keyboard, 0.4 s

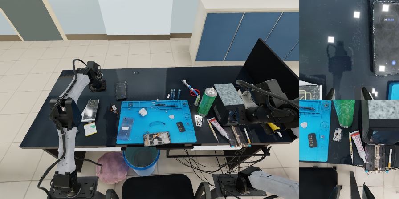R 359 531 342, -3 86 52, 100 -1 6, 28. L -332 726 687, 9 92 38, 99 -12 6, 29. Camera 821, -2 77 64, 100 2 0

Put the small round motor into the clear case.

L> d102 r4 s47 k4 l3 x8
